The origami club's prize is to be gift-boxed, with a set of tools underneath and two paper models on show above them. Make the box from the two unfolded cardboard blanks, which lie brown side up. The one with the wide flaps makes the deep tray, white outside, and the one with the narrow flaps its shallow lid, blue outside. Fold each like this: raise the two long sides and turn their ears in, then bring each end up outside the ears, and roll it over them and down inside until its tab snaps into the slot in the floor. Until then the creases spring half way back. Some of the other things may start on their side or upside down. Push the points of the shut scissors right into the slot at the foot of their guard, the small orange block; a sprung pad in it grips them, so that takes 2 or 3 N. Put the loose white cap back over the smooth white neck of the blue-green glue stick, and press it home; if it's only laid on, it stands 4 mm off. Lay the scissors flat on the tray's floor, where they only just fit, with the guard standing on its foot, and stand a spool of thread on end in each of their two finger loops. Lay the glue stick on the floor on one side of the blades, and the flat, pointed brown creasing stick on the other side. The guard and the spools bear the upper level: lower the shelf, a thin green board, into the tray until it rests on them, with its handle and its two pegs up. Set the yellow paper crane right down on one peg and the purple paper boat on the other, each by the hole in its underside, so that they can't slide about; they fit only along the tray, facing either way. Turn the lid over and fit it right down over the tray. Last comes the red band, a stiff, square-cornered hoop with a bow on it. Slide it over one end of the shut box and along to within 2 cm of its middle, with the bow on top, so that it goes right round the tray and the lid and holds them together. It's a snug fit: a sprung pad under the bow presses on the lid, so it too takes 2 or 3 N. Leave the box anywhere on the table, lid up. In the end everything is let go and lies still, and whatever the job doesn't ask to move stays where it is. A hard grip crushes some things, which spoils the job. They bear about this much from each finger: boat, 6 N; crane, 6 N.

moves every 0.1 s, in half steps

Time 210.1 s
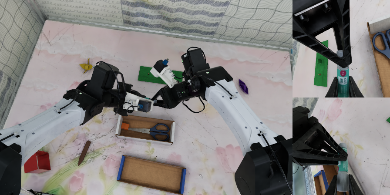C569 R510664307424564495550564558018 L503668312573565521483547413018

R515496494
R514494496
R510496499 L495502505
R510496499 L495504505
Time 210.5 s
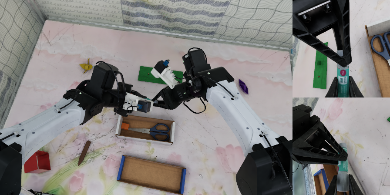C569 R510664306424564495550564559018 L504668311575564519483546413018

R510498499 L495504505
R508498499 L495506505
R506498499 L493506507
R504500499 L493506507
L493506507
L493506507
L493506507
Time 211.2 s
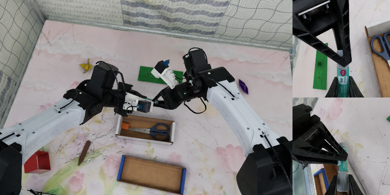C569 R510663306424565495550564558018 L504667311575563519482546413018

R496502501498502498532 L497504505
R488504504498502500532 L500502502
R490504503498502500518
R493504505 L498506500498494502500
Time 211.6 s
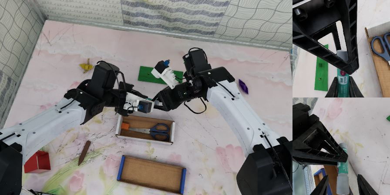C569 R511663306424565495550564558049 L505667311575563519481548414018

R493502507 L494508503499494504500
R493504507 L492508503499494504500
R493504507 L492508503497494505500
R493504507 L492508503496492503500
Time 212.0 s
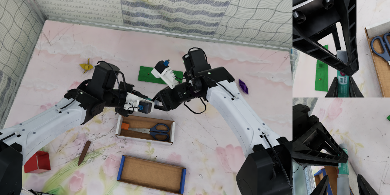C569 R510663306424565495551564557049 L505667311575563519481548414018

R495504507 L492508503496492503500
R497504507 L494506503496494503500
R512502500 L494506501496494503500
R526496496 L496506501
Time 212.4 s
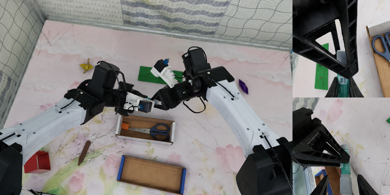C569 R510662307424564495551564558049 L504667312574564520482548414018

R535492493 L496504499
R536488486 L498504498
R538484486 L497504496
R528484484 L499502496
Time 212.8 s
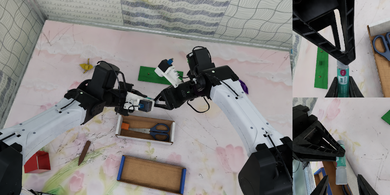C569 R513663307424565495552564557049 L504667312574564521483547413018

R524480482 L499502496
R521478481 L499502496
R525478480 L499502496
R527478480 L499502496
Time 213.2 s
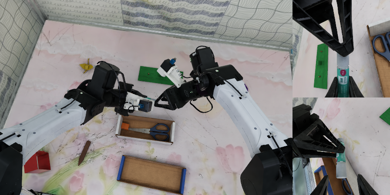C569 R515661306424565495552564557049 L504668312574564520483547413018

R525480480
R519482481
R513486482
R511486482
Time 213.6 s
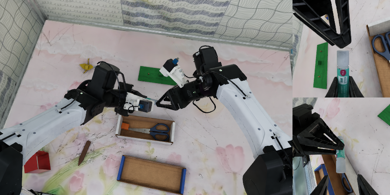C569 R517661306425566495552564557049 L504668312574564520483547413018

R510486484
R510486484
R510486484
R508486487
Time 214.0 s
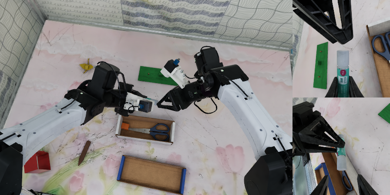C569 R518660305425566495552564557049 L504668312574564520483547413018

R505490491
R499496494
R497500496
hold
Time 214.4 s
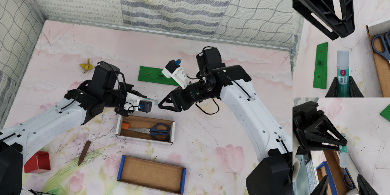C569 R518659304424565495551564558049 L504668312574565520483546413018

hold
hold
hold
R498502502500500498495 L496480501495492505500
R498502502500500498495 L492460501487482508500
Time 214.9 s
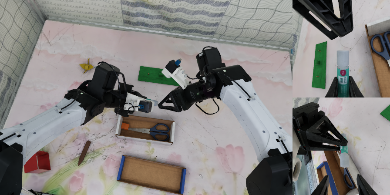C569 R518659304424564494550565557046 L504669311572566519483544412018

R500502502500500498490 L456456507480470513500
R500500502500500500490 L426450517480464513500
R498512486512484486490 L394472520472454518500
R496522472524468470492 L376496521465446523500
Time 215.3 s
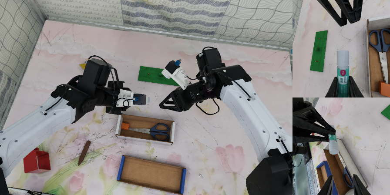C569 R519659303425566493550563560032 L493664311563574522496532405018

R498532462534456458495 L373518517458440527500
R495536452541448451500 L377526513456438529500
R501536451543444447500 L378532510459442526500
R511534452545444447500 L378538512465448523500
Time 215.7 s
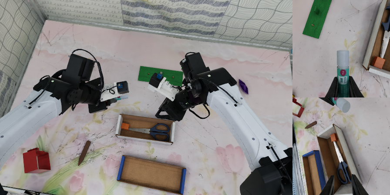C569 R515664296442581489541541581029 L474669313546586522521513403018

R515538453544446445500 L392558510467452521500
R519544455544446443500 L408574508467456521500
R519540465541452447500 L444582504472466518500
R517532479540458456500 L470580503478474513500
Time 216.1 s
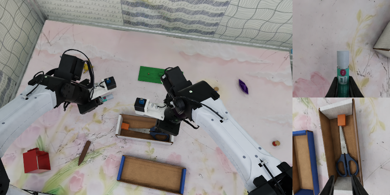C569 R515669286465593491523518596029 L462679313534593516539502408018

R519524493533470465500 L484564502487482510500
R518518499528476471500 L489554506495488505500
R515510508521486481500 L491542507499492504500
R513506508516492485500 L494532511
